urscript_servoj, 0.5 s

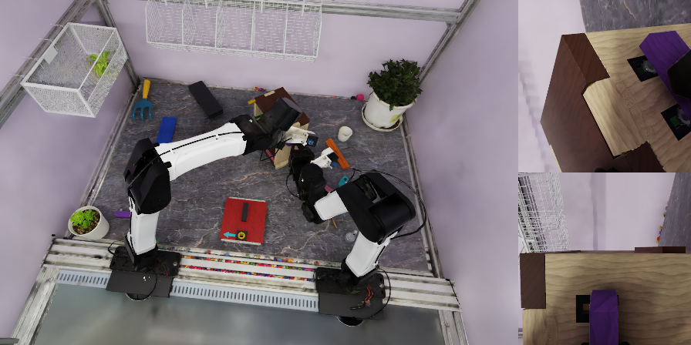R joints 35 101 26 74 22 91, 385 -115 157, 98 21 0, 0 0 -100, 13. L joints -51 112 100 -30 -27 68, 403 -64 220, 76 -22 -61, -58 17 -80, 0. Camera -160 -30 888, 50 3 -87, 10 -100 2
servoj([0.6103, 1.7702, 0.4618, 1.2948, 0.3827, 1.5884]) # right
rq_move(217) # right
servoj([-0.8824, 1.9613, 1.7405, -0.5155, -0.4773, 1.1899]) # left
rq_move(255) # left

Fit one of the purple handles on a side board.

servoj([0.6067, 1.7905, 0.4901, 1.2907, 0.3790, 1.5882]) # right
rq_move(255) # right
servoj([-0.8833, 1.9629, 1.7403, -0.5195, -0.4722, 1.1890]) # left
